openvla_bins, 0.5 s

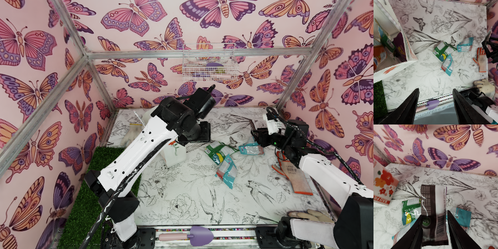R 331 33 752, -39 -29 87, 92 -22 34, 41. L 42 49 597, 26 30 92, 97 -6 -25, 61. Camera 798, -1 -64 -77

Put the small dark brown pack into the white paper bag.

96 154 100 152 106 114 99 149 132 125 119 163 139 186
